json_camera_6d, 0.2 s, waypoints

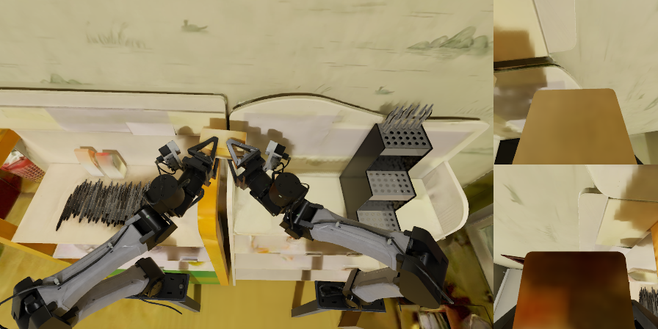R -38 -31 668, -65 -71 28, -6 41 91, 91. L -84 -44 671, 47 -79 39, 4 -42 -91, 60. Camera 910, 2 -54 -84
{"right": {"position": [-0.038, -0.031, 0.668], "rotation": [0.762, -0.571, 0.307, -0.058, 0.412, 0.910], "gripper": 0.091}, "left": {"position": [-0.084, -0.044, 0.671], "rotation": [-0.882, -0.443, 0.162, 0.045, -0.422, -0.905], "gripper": 0.060}}

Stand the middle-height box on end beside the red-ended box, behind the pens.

{"right": {"position": [-0.039, -0.028, 0.671], "rotation": [0.756, -0.579, 0.306, -0.040, 0.426, 0.904], "gripper": 0.092}, "left": {"position": [-0.086, -0.049, 0.663], "rotation": [-0.881, -0.438, 0.181, 0.016, -0.409, -0.913], "gripper": 0.021}}
